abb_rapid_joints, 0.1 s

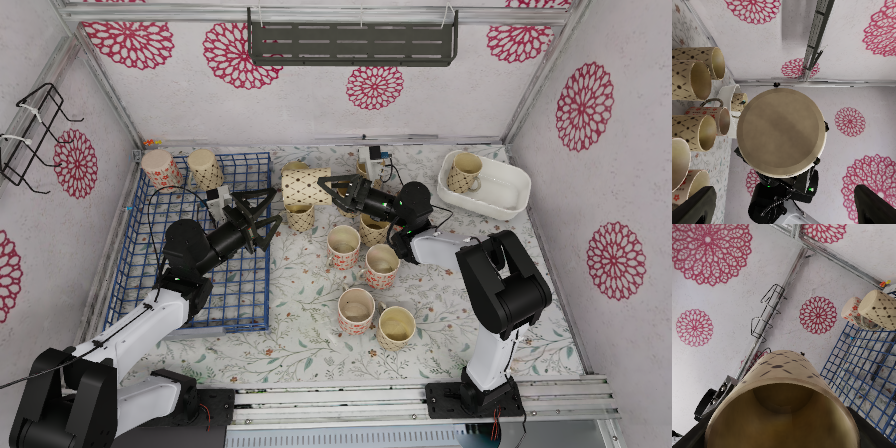R joints 24 108 56 66 -46 73, 389 3 264, 32 93 17, 47 0 -88, 78. L joints -16 71 31 39 32 -91, 335 109 265, 66 -75 -1, 2 0 100, 91. Camera -104 0 913, 52 -2 -85, -3 -100 1
T_ROB_R: MoveAbsJ [24.2,108.1,55.7,65.5,-45.8,73.3], vmax, fine, tool0;
T_ROB_R: g_MoveTo 77.6;
T_ROB_L: MoveAbsJ [-16.2,71.4,31.3,39.1,31.5,-91.3], vmax, fine, tool0;
T_ROB_L: g_MoveTo 90.6;

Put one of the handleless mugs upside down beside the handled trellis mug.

T_ROB_R: MoveAbsJ [24.2,107.6,55.5,65.2,-45.9,73.3], vmax, fine, tool0;
T_ROB_R: g_MoveTo 36.0;
T_ROB_L: g_MoveTo 91.8;
